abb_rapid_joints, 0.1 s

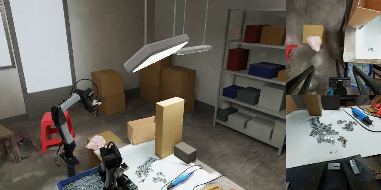R joints 72 76 13 -17 61 78, 186 -215 28, 86 -19 -47, -21 -98 0, 39. L joints 12 77 97 -83 6 12, 276 354 296, 46 0 -89, -2 -100 -1, 93. Camera -526 -1172 1089, 62 70 -35, 75 -67 0
T_ROB_R: MoveAbsJ [72.1,75.7,12.8,-16.7,61.4,77.9], vmax, fine, tool0;
T_ROB_R: g_MoveTo 39.1;
T_ROB_L: MoveAbsJ [12.4,77.1,97.2,-83.4,5.7,12.3], vmax, fine, tool0;
T_ROB_L: g_MoveTo 93.2;

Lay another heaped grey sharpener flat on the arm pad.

T_ROB_R: MoveAbsJ [72.1,74.1,13.4,-18.9,61.4,77.9], vmax, fine, tool0;
T_ROB_R: g_MoveTo 39.0;
